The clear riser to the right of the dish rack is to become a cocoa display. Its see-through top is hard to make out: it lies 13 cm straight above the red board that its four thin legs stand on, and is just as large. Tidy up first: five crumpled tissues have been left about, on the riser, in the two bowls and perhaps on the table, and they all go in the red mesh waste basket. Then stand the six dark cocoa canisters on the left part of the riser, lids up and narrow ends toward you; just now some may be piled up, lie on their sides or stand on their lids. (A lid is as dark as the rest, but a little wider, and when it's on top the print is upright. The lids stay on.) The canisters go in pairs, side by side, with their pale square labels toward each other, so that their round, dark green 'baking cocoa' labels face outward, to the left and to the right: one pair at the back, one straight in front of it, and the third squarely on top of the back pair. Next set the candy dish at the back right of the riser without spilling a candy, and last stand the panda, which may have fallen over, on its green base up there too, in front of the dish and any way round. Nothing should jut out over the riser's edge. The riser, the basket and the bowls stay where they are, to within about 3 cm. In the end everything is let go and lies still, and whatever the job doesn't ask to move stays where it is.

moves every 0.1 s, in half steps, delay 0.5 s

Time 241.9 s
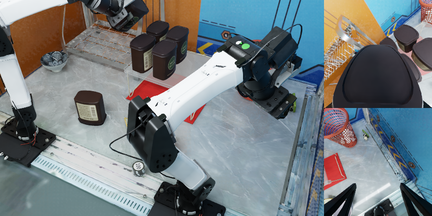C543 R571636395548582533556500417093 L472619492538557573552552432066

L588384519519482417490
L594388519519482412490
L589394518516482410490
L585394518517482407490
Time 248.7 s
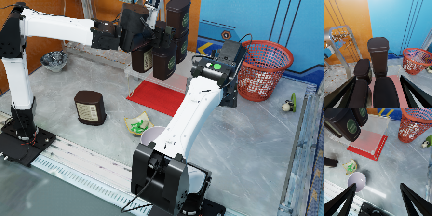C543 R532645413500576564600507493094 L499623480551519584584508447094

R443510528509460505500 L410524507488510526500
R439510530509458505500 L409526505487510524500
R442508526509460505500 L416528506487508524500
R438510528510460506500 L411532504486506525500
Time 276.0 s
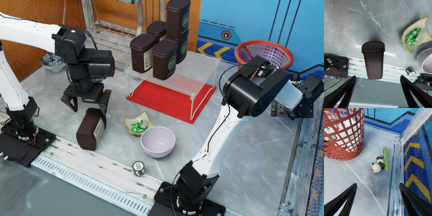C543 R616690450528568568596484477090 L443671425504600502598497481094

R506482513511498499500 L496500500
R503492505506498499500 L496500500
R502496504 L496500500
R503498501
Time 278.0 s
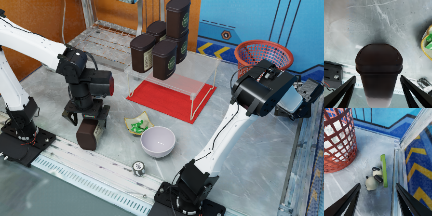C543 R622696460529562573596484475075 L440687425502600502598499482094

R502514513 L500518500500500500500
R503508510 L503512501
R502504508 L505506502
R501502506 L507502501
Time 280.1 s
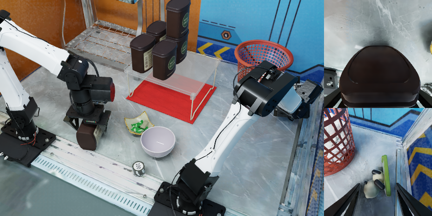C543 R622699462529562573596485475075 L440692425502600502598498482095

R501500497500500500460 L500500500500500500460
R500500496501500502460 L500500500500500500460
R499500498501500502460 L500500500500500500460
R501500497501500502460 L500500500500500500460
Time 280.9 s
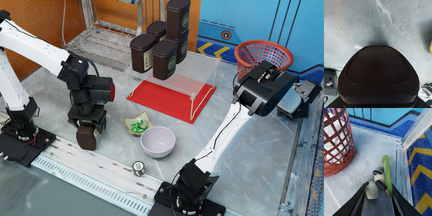C543 R623699463530562572595484475049 L440692425502600502598498482066

R489484481 L520402519509524473490
R480476472500498500490 L522406527513524471490
R471466463 L523408533515522472490
R468460462500494500490 L529408537517520471490
R464452460499490498490 L536402542519520466490
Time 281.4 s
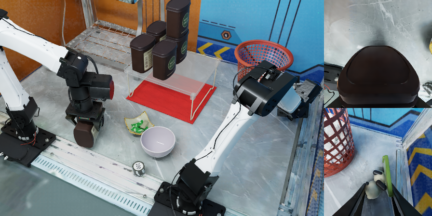C543 R623699463530562572595484475049 L439687425501600504598500480066

R464444458498488496490 L538398546521518465490
R459442458499486494490 L537398549523518464490
R452442461499480494490 L540394549524516463490
R447448464497476495490 L543392550528516462490
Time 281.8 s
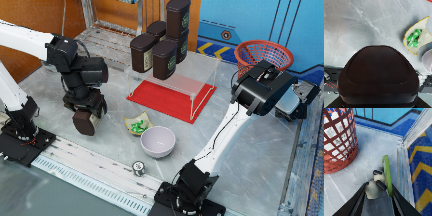C543 R620699460529563572596485475049 L442676428513599508595490470066

R443454466497476495490 L543392552529516464490
R439458467496474497490 L544388554532514462490
R438462470496472497490 L546384558534512461490
R440464474496472497490 L548380557533512459490
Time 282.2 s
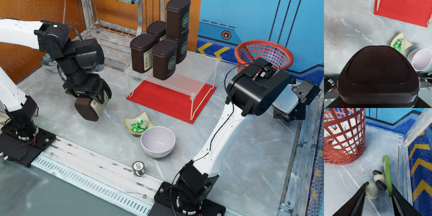C543 R615695455527565571596484478049 L445665434526596515591482462066

R440468474497470499490 L551374559535510458490
R438472475498470501490 L552370561539510456490
R441474475498470501490 L551370559539508456490
R439474476501470502490 L550368560541506457490
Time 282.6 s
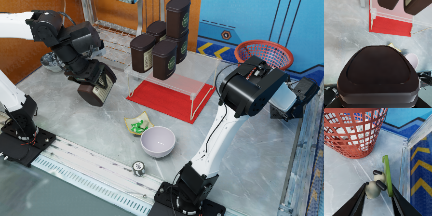C543 R608690451521566572598482487049 L449655441536590523586477455066

R440474478501470502490 L549362563541504457490
R441474480501470502490 L549360563541504457490
R441474480501470502490 L551358567544502458490
R438474482504470503490 L553360567547500459490
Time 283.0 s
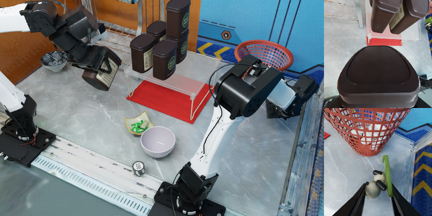C543 R602688449514568572598481499049 L453645449545583533582476448066

R440472483504470503490 L551364564545500460490
R437470484506468504490 L551360567547498459490
R434472483506468504490 L550354571548496456490
R446472486506474504490 L543368555540496458490
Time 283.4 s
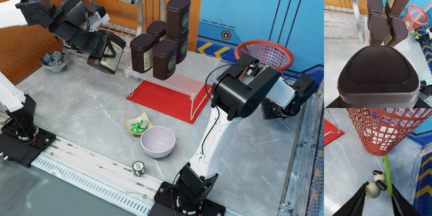C543 R596687448505569572598482511049 L457634456553573543578477442066

R451472486506478504490 L539372548538496459490
R446472486506474504490 L542368553540494458490
R437470486509470505490 L549362567547492455490
R447470488509476505490 L541372556540492458490
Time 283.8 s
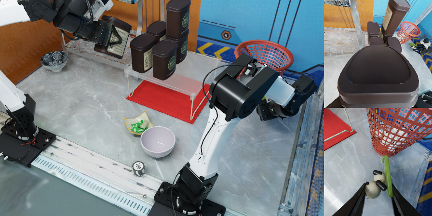C543 R591686446497570571596482522049 L462625464558562553577482438066

R453470490511478504490 L534374546538494459490
R446472491511476504490 L538378550540492458490
R437474491513470505490 L548378566545488456490
R439474490512472505490 L545388565544488458490
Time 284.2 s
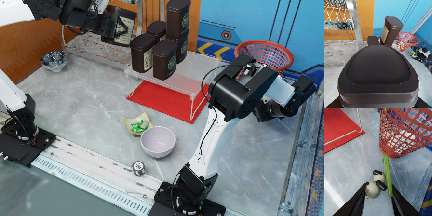C543 R586686444489570571593483531049 L468619472560550562576487437066

R437482489512472505490 L547398568544486458490
R435490490514472506490 L547400573546486457490
R437494491514474506490 L541396569543486456490
R445504492512476507490 L540402572543484456490
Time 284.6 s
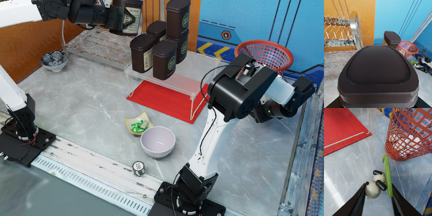C543 R583685444484569571591483538049 L473614478561539569577490437066

R452514493512478507490 L536402574543484456490
R456520493511482508490 L532402569541484456490
R461532493507486510490 L527414569540484458490
R465536493505488511490 L525420568540484458490
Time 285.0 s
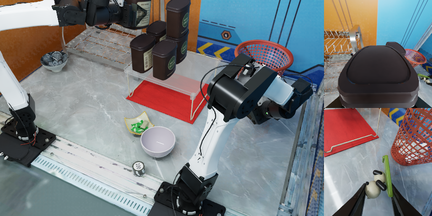C543 R578685444477567571587481546049 L481613488559526577580495440066

R471528494506490508490 L517416556535488458490
R471526496506492508490 L512432543531490463490
R471524494504494509490 L510444529529494464490
R471524494505494511490 L508450516524498468490
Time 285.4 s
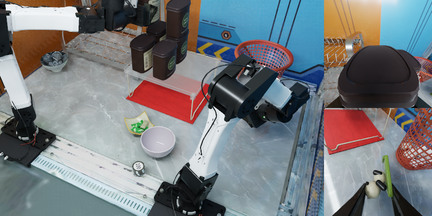C543 R575688443472565571583479551049 L489616500554514583584499446066

R471522494503494512490 L507462510520500472490
R470518493503494512490 L503456505516500474490
R470514493503494512490 L502446504516500474490
R470508493503494512490 L499450503514500478490
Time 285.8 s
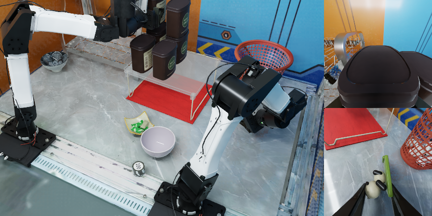C543 R574694443471565571582479553049 L494622509548505587587500452066

R470504493503494512490 L502460504512500483490
R469502491502494513490 L501466502509502487490
R469500491502494513490 L501468502508502489490
R469500491502494513490 L503474501507502492490
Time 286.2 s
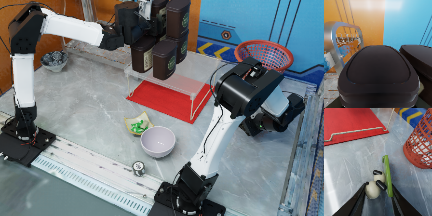C543 R574698443471565571582480553049 L496627510548503588588500452066

R469500491502494513490 L503480501507502492490
R469500491502494513490 L504486503506502495490
R468500489502494513490 L504492503505502497490
R468500489502494513490 L504496503
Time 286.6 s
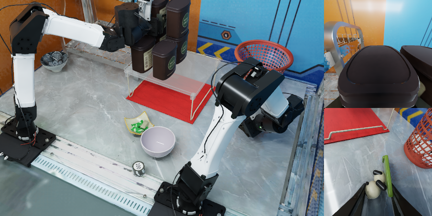C543 R574699443471565571582480553049 L496628511547501588588499453066

R471500492501496511490 L504496503
R474498493503496510490 L504494503
R476498492503496510490 L505494502
R476496492503496510490 L504494503
R479496493502496508490 L504494503
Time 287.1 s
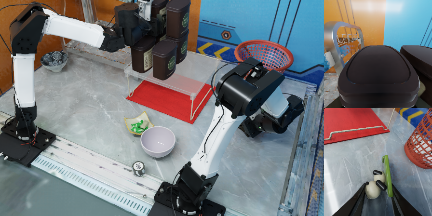C543 R574699443470564571582480553049 L496628511547501588588499453066

R479496493500496509490 L504494503
R479496493500496509490 L504494503
R479496493502496508490 L505494502
R481496494502496508490 L504494503
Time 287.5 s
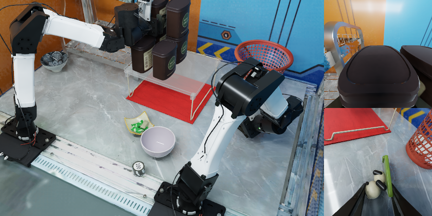C543 R573699443469564571582481553049 L496628511547501588588499453066

R481496494502496508490 L504494503
R479496494502496508490 L502494504
R481496494502496508490 L501494502
R481496494502496508490 L501494502
R481496494502496508490 L501494502
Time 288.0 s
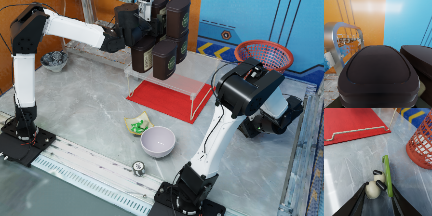C543 R573699443469564570582481553049 L496628511547500588588500453066

R481496494502496508490 L501494502
R481496494502498508490 L501494502
R482496495502498508490 L501494502
R487498495 L501494502
R489496496 L501494502
R492498497 L501496502
R492498497 L501496502
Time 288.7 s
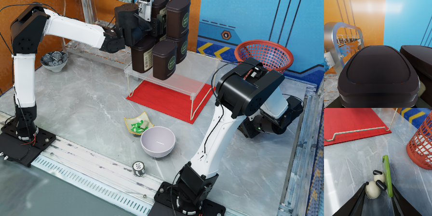C543 R572699442468563570582481554049 L496628511547500588588500453066

R492498497 L500496500
R492498497 L500496500
R492498497 L500496500
R494498496 L500496500
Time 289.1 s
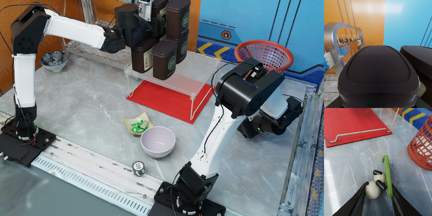C543 R572699442467563571582482554049 L496628511547499588588500453066

R494498496 L500496500
R497498499 L500496500
hold
hold
hold
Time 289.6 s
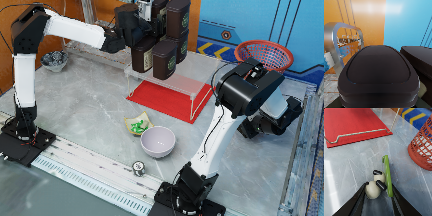C543 R571699442466562571582483554049 L496628511547499588588500453066

R500498500499500498525 L496490502501498497515
R499498498499500498525 L491482504500496496515
R499498498499500498522 L494482501500498496514
L498484496
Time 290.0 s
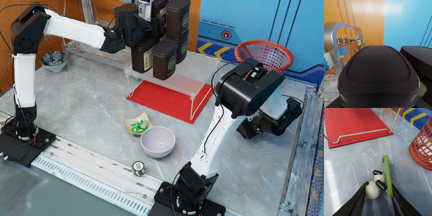C543 R571699442466562571582484554049 L496628511548499588588500452066

R498488483498498501500 L492482484
R496476469495496503500 L486482476501496497500
R503456452494498505500 L474480457
R518434442493500504500 L463470443502494495500
